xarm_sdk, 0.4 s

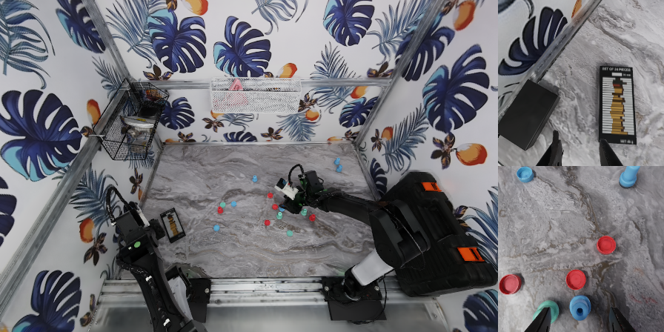R 327 -93 77, 33 54 -77, 85 -53 -1, 47. L 175 426 157, 53 36 -77, 56 -83 0, 33. Camera -117 61 884, 63 0 -78, -1 -100 -1
right.set_servo_cartesian([327.4, -92.9, 77.1, -179.6, -39.4, 57.5])
right.set_gripper_position(428)
left.set_servo_cartesian([175.1, 425.8, 156.8, -179.9, -39.8, 33.8])
left.set_gripper_position(302)

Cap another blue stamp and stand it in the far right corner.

right.set_servo_cartesian([326.8, -93.9, 68.6, -179.9, -39.0, 57.3])
right.set_gripper_position(304)
left.set_servo_cartesian([175.1, 425.5, 156.7, -180.0, -39.7, 33.7])
left.set_gripper_position(306)
